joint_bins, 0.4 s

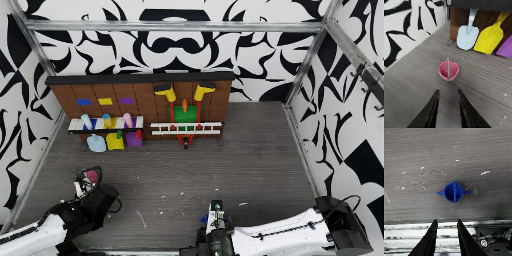R joints 96 70 43 -66 34 101, 74 -131 102, 54 2 -84, -6 -100 -6, 37. L joints -41 52 15 -20 -54 -52, 227 290 85, 76 41 -51, 48 -88 -1, 36. Camera -127 -58 870, 63 -2 -78, 0 -100 2

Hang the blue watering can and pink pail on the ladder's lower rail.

127 128 128 127 128 128 99 128 128 128 128 128 128 94
